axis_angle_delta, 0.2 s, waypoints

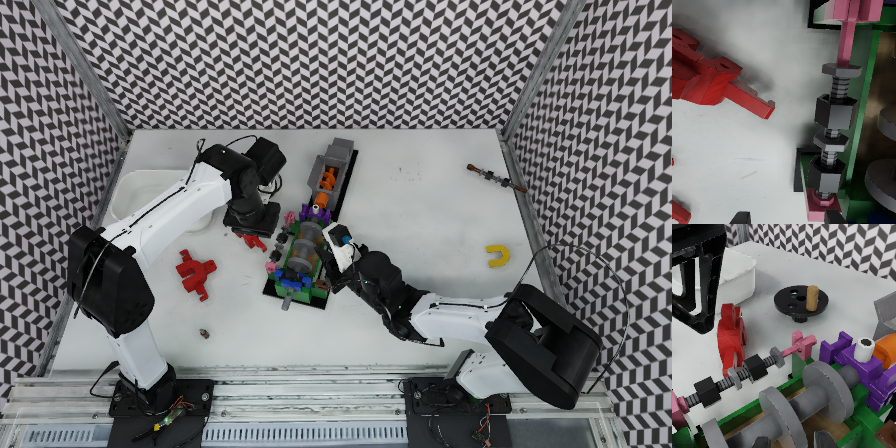R 273 -25 140, 73 63 -26, 65 -76 0, 18. L 311 113 142, 9 -4 -99, -20 -98 3, 32. Camera -119 -39 880, 52 -1 -85, -1 -100 1

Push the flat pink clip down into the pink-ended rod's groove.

right position: 0.0 0.0 0.0; gripper: 1.7
left position: -1.8 4.6 0.6; rotation: 0.57 0.26 0.78 4.3; gripper: 3.2
